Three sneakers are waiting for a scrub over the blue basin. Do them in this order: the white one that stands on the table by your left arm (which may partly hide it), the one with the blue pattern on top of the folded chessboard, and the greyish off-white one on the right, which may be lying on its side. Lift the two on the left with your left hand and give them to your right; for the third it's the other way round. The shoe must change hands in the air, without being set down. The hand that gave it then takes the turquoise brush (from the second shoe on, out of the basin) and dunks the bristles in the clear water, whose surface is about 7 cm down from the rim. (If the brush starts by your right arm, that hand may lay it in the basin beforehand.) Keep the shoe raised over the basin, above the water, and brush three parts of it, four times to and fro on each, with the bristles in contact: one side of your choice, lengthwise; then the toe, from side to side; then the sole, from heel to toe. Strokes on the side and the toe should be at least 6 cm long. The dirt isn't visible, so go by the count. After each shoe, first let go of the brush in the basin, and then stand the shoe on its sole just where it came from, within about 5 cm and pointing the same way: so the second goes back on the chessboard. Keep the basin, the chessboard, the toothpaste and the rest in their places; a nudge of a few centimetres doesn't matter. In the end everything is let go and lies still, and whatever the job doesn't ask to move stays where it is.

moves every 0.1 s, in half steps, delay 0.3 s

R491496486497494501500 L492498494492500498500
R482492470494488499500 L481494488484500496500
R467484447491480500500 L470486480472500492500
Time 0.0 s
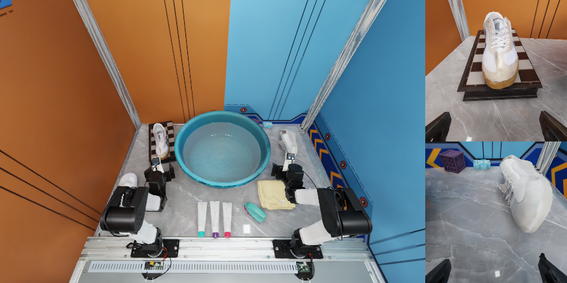C550 R595707380515541590599496486096 L429703377481530594598505518096

R456476432489472499500 L458482476462500491500
R447482423483468498500 L457498466449502489500
R441496418477464497500 L461520457439504487500
R440512412471462494495 L466538449431506485500
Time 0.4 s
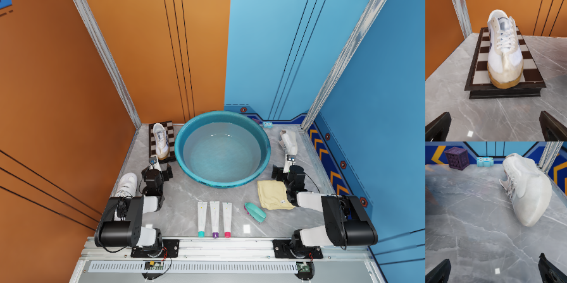C550 R593704374510542590600496491096 L424697376480535591598503520096

R440522406469462495495 L469540443430508484500
R440526403467462494495 L471528442434508484500
R441524402467462494500 L471518442439508484500
R442522403466462491500 L472518441439508484500
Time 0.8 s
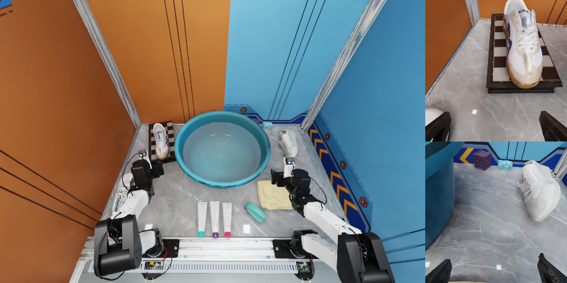C550 R585698363495546589600495508092 L416696372481557580598503521096

R443514405468464492500 L470522440437508483500
R443502410471464492500 L471518438437508483500
R443492414472464492500 L471514438439506482500
R445490415473464491495 L472510436441506483500
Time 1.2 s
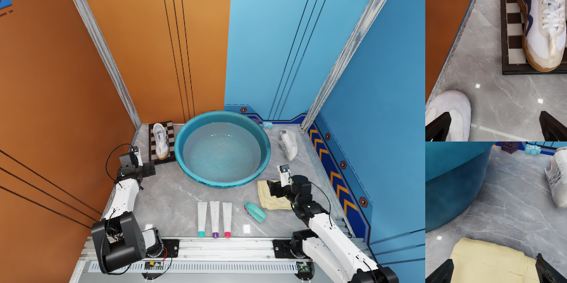C550 R576700350481557580596494527090 L408694366485577562598503521096

R448490414473464491495 L471508433442506481500
R448494414473464491495 L471506431440506480500
R451494421474468489500 L471506431440504480500
R469496443480480492500 L484508440452504484500
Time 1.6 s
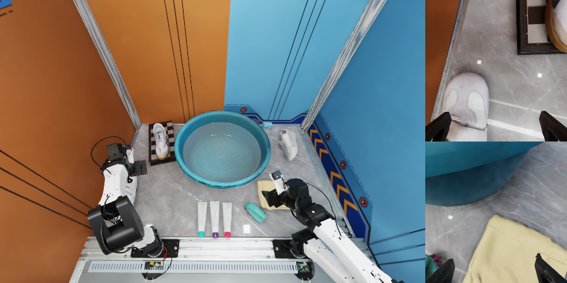C550 R566698338468567567588495547086 L400694360490591540598502520096

R473500457482484491500 L488508440455504486500
R477506466483488489500 L488506440457502487500
R473506470485486490500 L481502445461502489500
R476498476490488493500 L483502451464500491500
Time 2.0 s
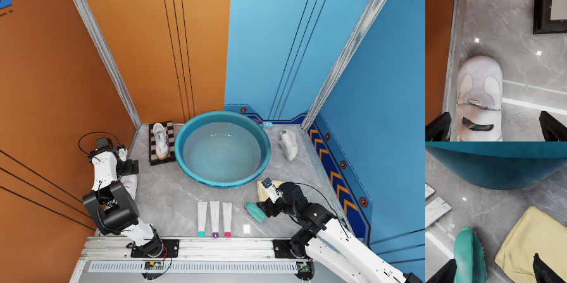C550 R558698328460574554578498562084 L396693355498598520598499519096

R481494485493492496500 L491504452469502491500
R482494491495494497500 L493502458472502492500
R482494495495496497500 L492502462474502493500
R484492496496496498500 L493500465477500493500
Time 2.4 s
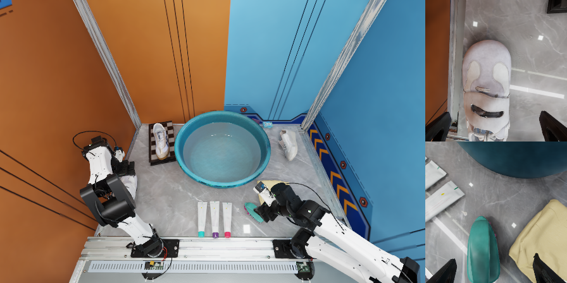C550 R554701323460581543572499569084 L392693351501600507598498519096

R483490498496494498500 L492500467479500493500
R481490497498494499500 L492502467479500493500
R480488499498494499500 L494502468480500494500
R487486500 L499502472483500493500
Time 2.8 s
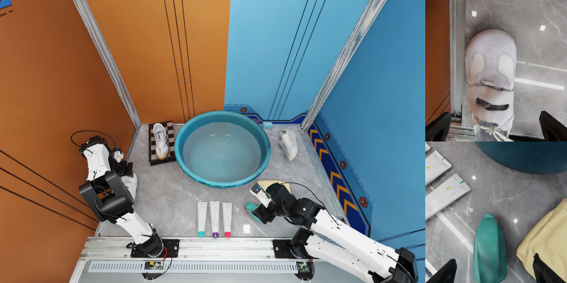C550 R552703321462584537570500572084 L390693349502600500598498519096

R491484504 L501502476487500495500
R493482505 L502500479488500496500
R493482505 L501500480488500496500
R493482505 L501500480489500494500
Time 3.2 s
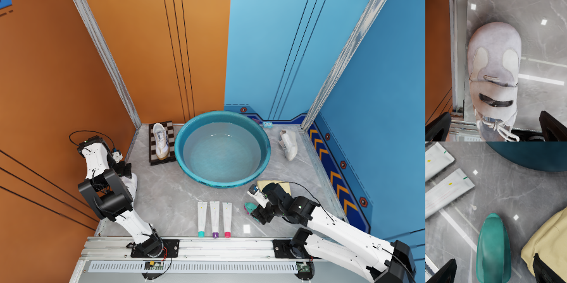C550 R551704321463586535568500573084 L389693347503600496598498519096

R494484503 L501502485491500495500
R497492501 L502502488495500497500
L502500492
R504502497
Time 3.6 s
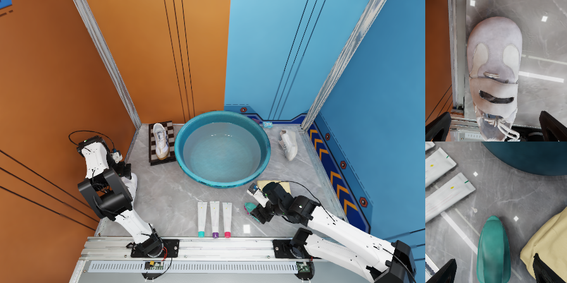C550 R550702321461585536568500574084 L389693345504600493598497519096

R502502496
hold
hold
hold
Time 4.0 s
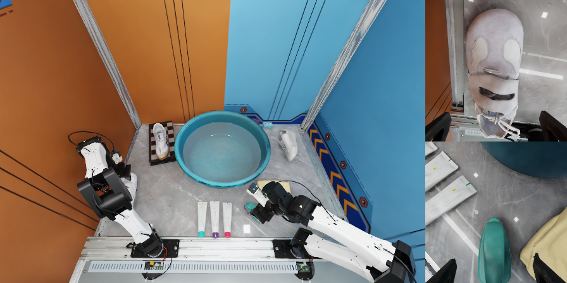C550 R550701321461585536568500574084 L389693344505599491598497519096

hold
R499516502
R497530501
R497550501
R497566501
R498552504
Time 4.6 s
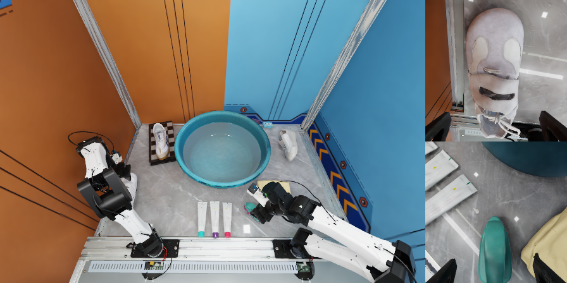C550 R550702321461585536568500574084 L389693344505599491598497519096

R495542506
R491534509504502505500
R495540506
R498534504
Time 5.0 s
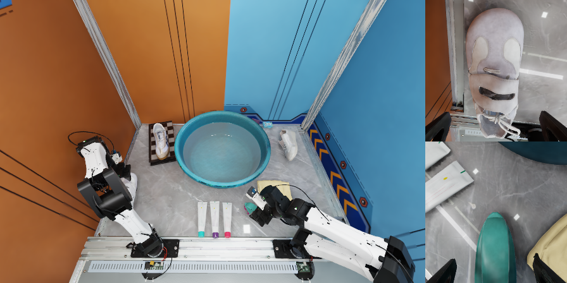C550 R550710320462586534568500574084 L389693344505599491598497519096

R498528504
R497524505
R500528504
R502532501
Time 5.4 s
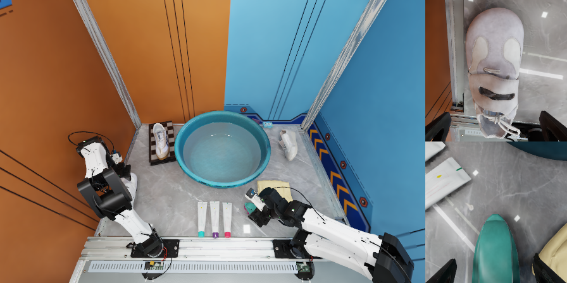C550 R549714321461585535568501573084 L389693344505599491598497519096

R502528501
R502522501
R502516501
R502514501
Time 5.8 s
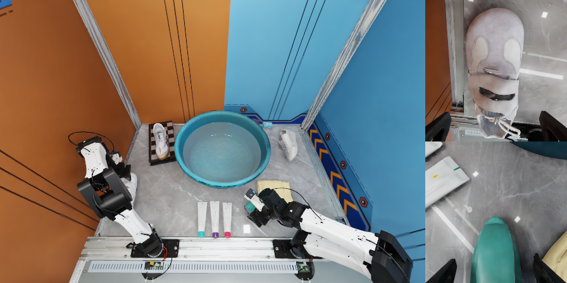C550 R549716321461585535568501573084 L389693344505599491598497519096

R504514500
R505510498
R503502499
R502498501500500500460
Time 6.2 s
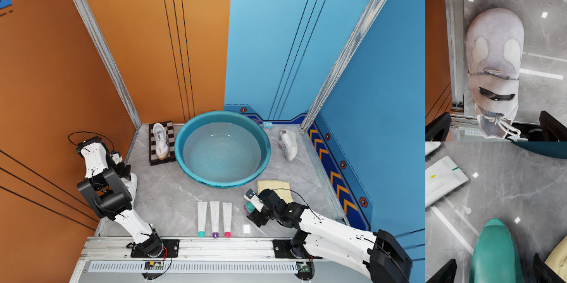C550 R549718321461585536568501573084 L389693344505599491598497519096

R502498501500500500460
R500498500500500500460
R500498500500500500460
R500498500500500500460
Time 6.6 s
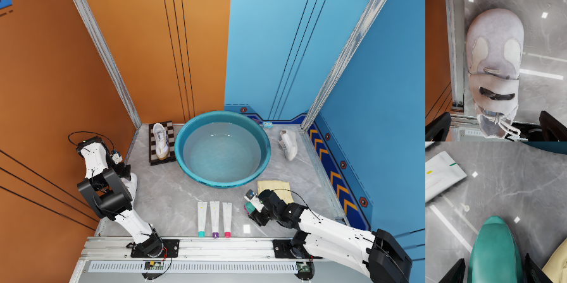C550 R549718321461585536568501573048 L389693344505600492598497519096

R500498500500500500460
R500498500500500500460
hold
hold
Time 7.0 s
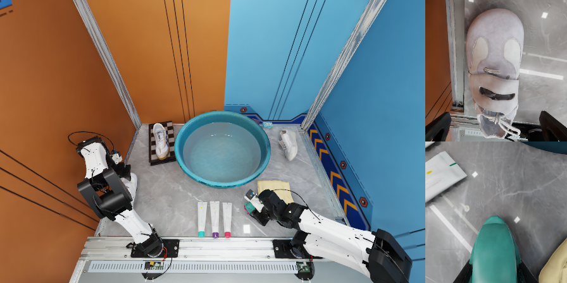C550 R549718321461585536568501573045 L389693344505600492598497519096

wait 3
R500468500
R500440500
R501394494
R500364487
R507360461499500502490
R515370440
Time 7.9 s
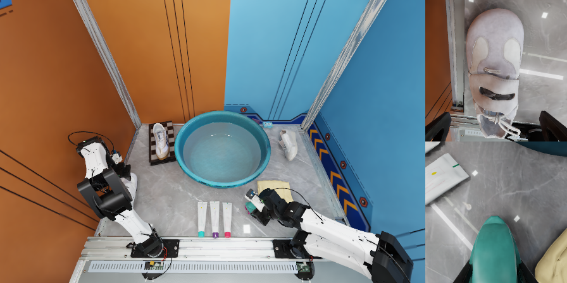C550 R549711321461585536568501573045 L389693344505600492598497519096

R515380440493506496490
R510378454493512496490
R498376490494518499490
R486376518496522500490
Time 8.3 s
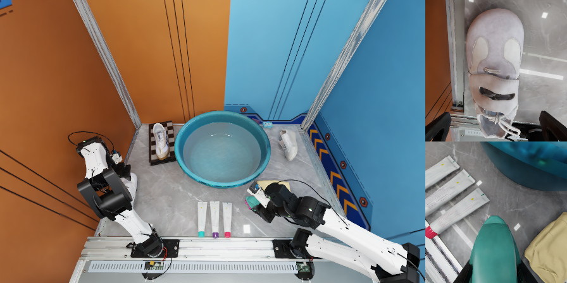C550 R546686315455581537565502576045 L389693344505600492598497519096

R469394556494526499490
R459412580495526497490
R458440589495524497490
R459462583493520496490
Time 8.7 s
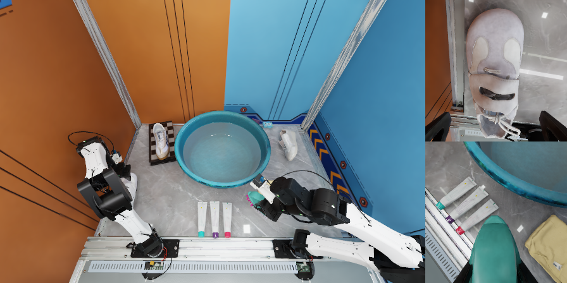C550 R542663315454580539570505572045 L389693344505600492598497519096

R465470572494516499490
R462478573493516501490
R460486576493516501490
R460492578491516500490
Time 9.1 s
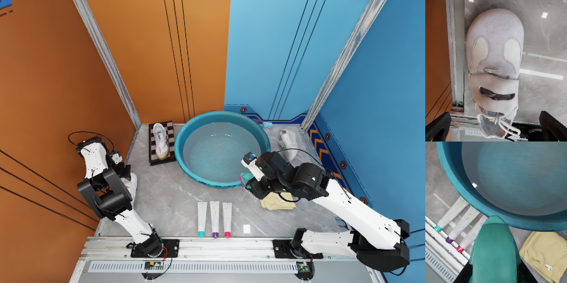C550 R535656330463583542579504562045 L389693344505600492598497519096

R459498580491518500490
R459502580491520500490
R461508579491520500490
R464516578490522497490
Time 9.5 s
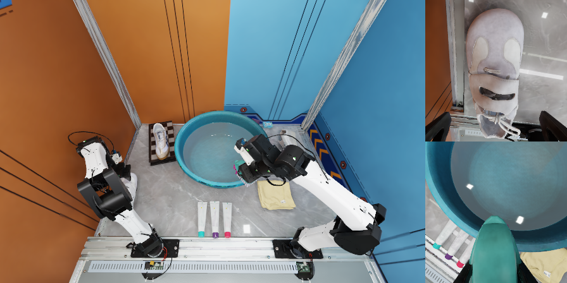C550 R528654342468585542584505554044 L389693344505600492598497519096

R466524579490524497490
R468530578491526495490
R476540577493528496490
R480546578494530495490
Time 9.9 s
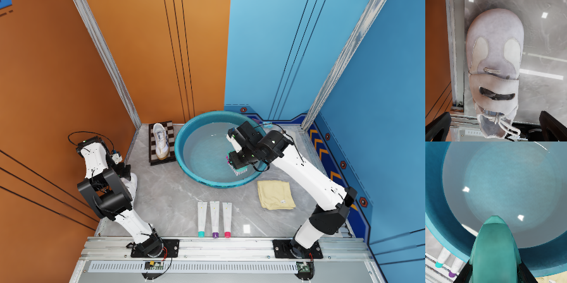C550 R521656355473587541589506545044 L389693344505600492598497519096

R483550577497532494490
R484558575501532494490
R486568570503532495490
R489570569505532496490
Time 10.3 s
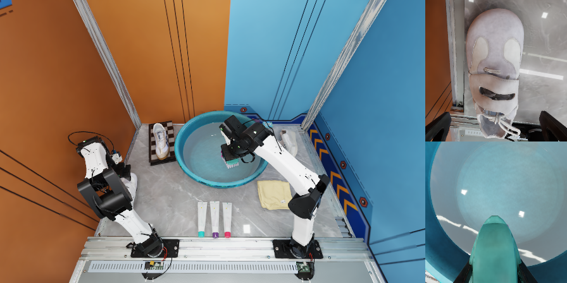C550 R515662366480589541594506534044 L389693344505600492598497519096

R490574571508532497490
R492584572511532497490
R494588569513530497490
R496594561514526498490
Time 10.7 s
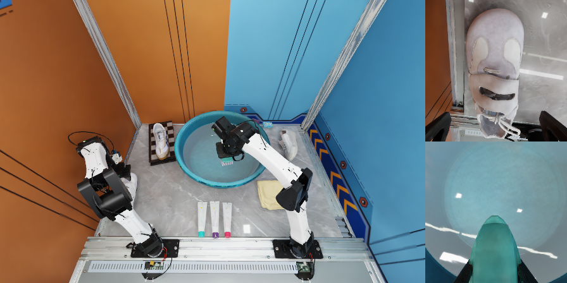C550 R513672373488590542598503521044 L389693344505600492598497519096

R497596557516524499490
R498596555518522500490
R497584550517518502490
R495580545517514502490
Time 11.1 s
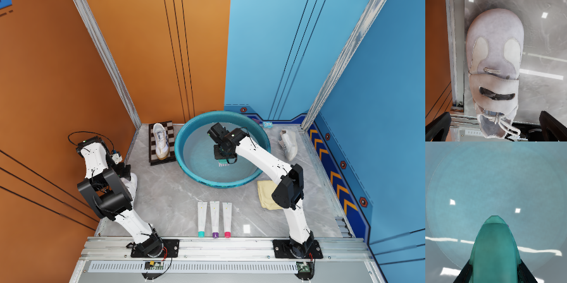C550 R512686378495589545599500510044 L389693344505600492598497519096

R497580537512510502490
R498584530511508501490
R497582528509506500490
R498582526509506500490
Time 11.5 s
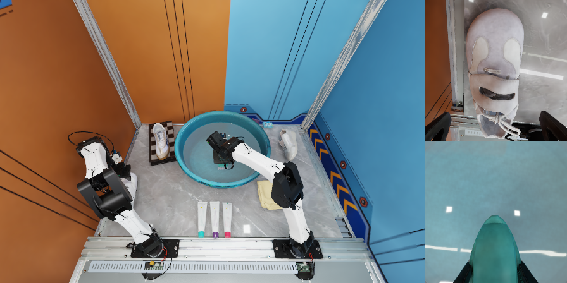C550 R512699381498587549600500505044 L389693344505600492598497519096

R499558524506506501490
R501536521506506501490
R502518519506504501536
R505514516505504498536
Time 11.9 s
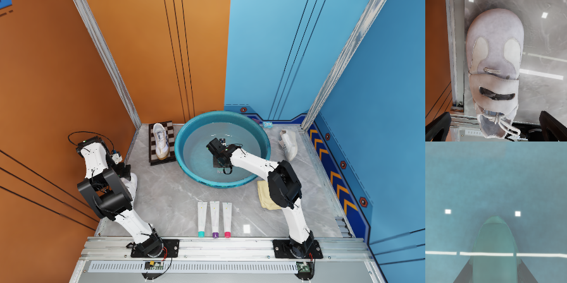C550 R512709382498586550600500504044 L389693344505600492598497519096

R509516514504504497531
R512518508502504496500
R512518506
R510518503
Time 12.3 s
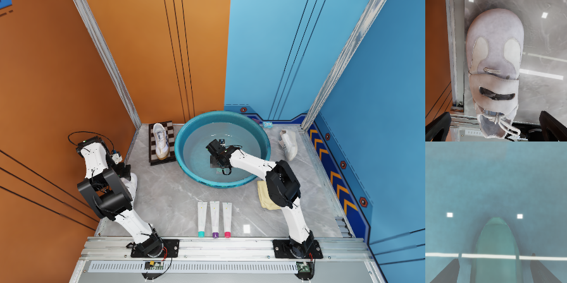C550 R510709384497585552600502503079 L389693344505600492598497519096

R505514503
R503480499
R501446498
R501402498
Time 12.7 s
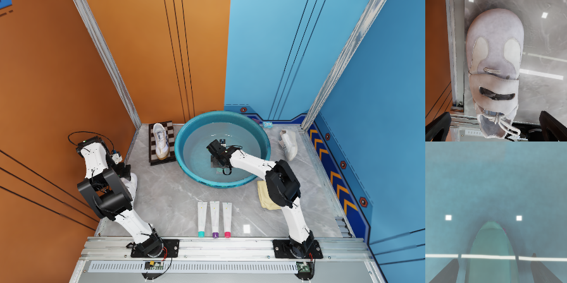C550 R512711385498585553600501502079 L389693344505600492598497519096

R500366500
R503392495
R511432488
R516470481496500495500
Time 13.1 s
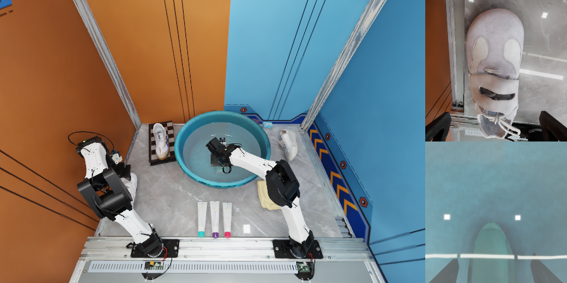C550 R510703386498585553600501501079 L389693344505600492598497519096

R513474484
R507470490
R503468495
R498468499
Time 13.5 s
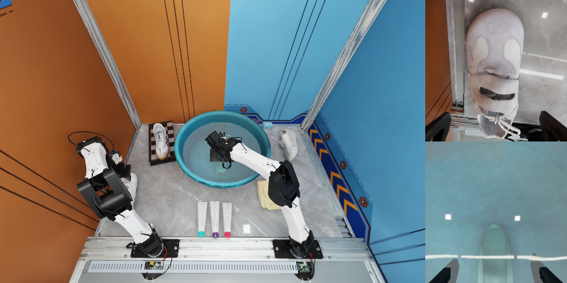C550 R511698385500585552600499501079 L389693344505600492598497519096

R495468502506500505500
R494474503504500505500
R495486502
hold
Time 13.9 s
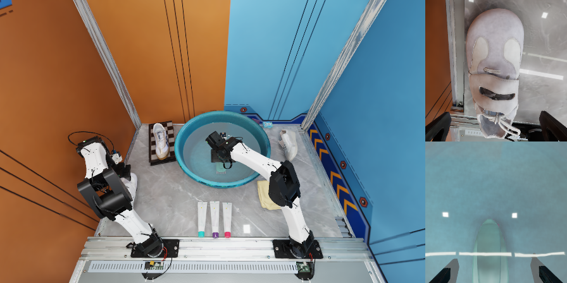C550 R512696384500586552600499501079 L389693344505600492598497519096

R499508497
R501510498
R501508498
R501508498
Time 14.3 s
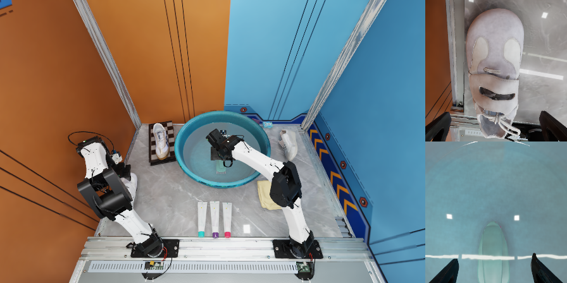C550 R512693385499585553600501501079 L389693344505600492598497519096

R500508500
R500508500
R500508500
R500508500
R500508500
R500508500 L502516496494498499500
R500508500 L503530490490498497500
R500508500 L506550485484498496500
R500506500 L505562482479498496500
R500508500 L502570483478498495500
R500506500 L500568487479498496500
R500506500 L500556491483498498500
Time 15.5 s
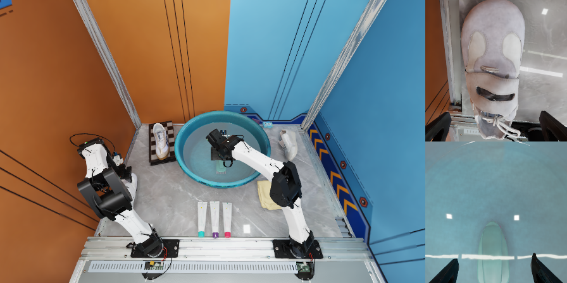C550 R512693385499585553600500501079 L390697342507599487598496519096

R500506500 L501546494485498499500
R500506500 L500540496487500500500
R500506500 L501540494487500500500
R501506498 L502538492487500500500
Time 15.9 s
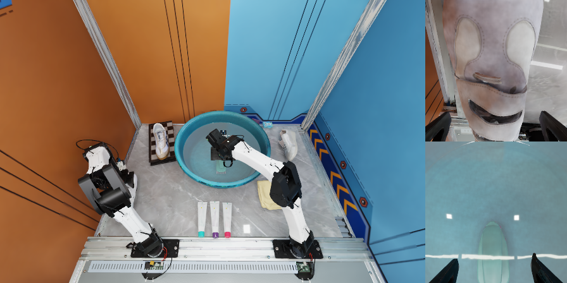C550 R512693385499585553600500501079 L391704339509597479598495521096

R500506500 L503536495488500498500
R500506500 L503534495489500499500
R500504500 L503534495489500499500
L505532494489500499500
